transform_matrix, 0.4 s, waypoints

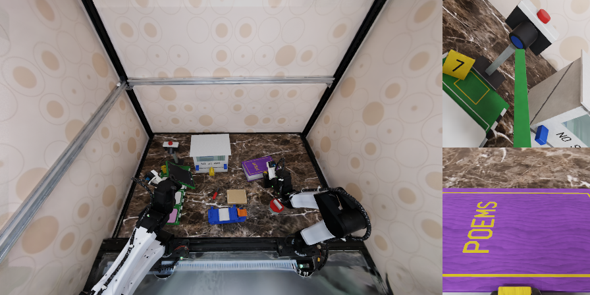R 359 -204 67, 84 21 -50, 24 -97 0, 20. L 261 291 205, 92 14 -37, 35 -71 61, 9. Camera -130 60 887, 64 -1 -76, -1 -100 0
right matrix: 0.487 0.242 0.839 0.359 0.120 -0.970 0.210 -0.204 0.865 -0.001 -0.501 0.067; gripper: 0.020
left matrix: 0.177 0.355 0.918 0.261 0.690 -0.710 0.141 0.291 0.702 0.609 -0.370 0.205; gripper: 0.009

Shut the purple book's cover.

right matrix: 0.581 0.242 0.777 0.343 0.143 -0.970 0.196 -0.208 0.802 -0.002 -0.598 0.035; gripper: 0.017
left matrix: 0.181 0.356 0.917 0.260 0.692 -0.709 0.138 0.291 0.699 0.609 -0.375 0.205; gripper: 0.001
